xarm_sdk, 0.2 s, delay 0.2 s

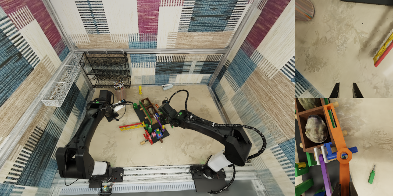R 312 -66 139, 55 13 -82, 18 -98 -3, 12. L 322 273 188, 39 -4 -92, -76 -57 -30, 18. Camera -111 61 889, 62 -2 -78, -3 -100 0
right.set_servo_cartesian([312.0, -66.1, 139.3, -177.6, -34.5, 8.8])
right.set_gripper_position(109)
left.set_servo_cartesian([321.9, 273.4, 187.9, -162.0, -14.7, -57.8])
left.set_gripper_position(166)

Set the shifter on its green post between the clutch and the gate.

right.set_servo_cartesian([270.3, -20.7, 152.7, -177.1, -36.9, 21.9])
right.set_gripper_position(0)
left.set_servo_cartesian([322.1, 273.6, 187.7, -162.0, -14.7, -57.7])
